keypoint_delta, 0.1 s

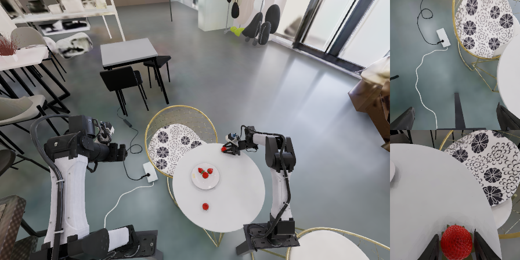R 183 821 589, -88 46 10, 12 2 99, 38. L -337 531 356, -1 88 48, 100 -1 5, 92. Camera 837, -1 74 68, 100 1 0

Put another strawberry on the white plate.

R500489503501501513499499494 L500500500
